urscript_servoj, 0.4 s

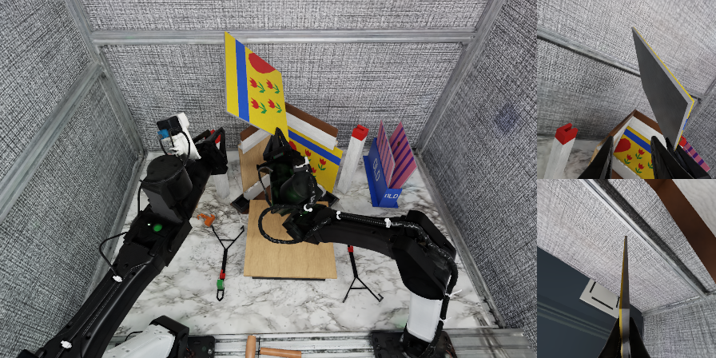R joints 54 109 78 59 46 115, 402 35 395, 94 6 33, 18 74 -65, 6. L joints -24 58 61 4 -9 -24, 340 178 449, 96 -27 10, -29 -86 42, 35. Camera -151 66 873, 65 -1 -76, -2 -100 0
servoj([0.9401, 1.8958, 1.3578, 1.0268, 0.8048, 2.0151]) # right
rq_move(239) # right
servoj([-0.4212, 1.0196, 1.0559, 0.0620, -0.1502, -0.4259]) # left
rq_move(162) # left

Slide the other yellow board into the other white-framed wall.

servoj([1.0644, 2.2513, 1.8587, 1.1705, 1.1167, 1.9571]) # right
rq_move(255) # right
servoj([-0.4212, 1.0201, 1.0568, 0.0620, -0.1502, -0.4259]) # left
rq_move(164) # left
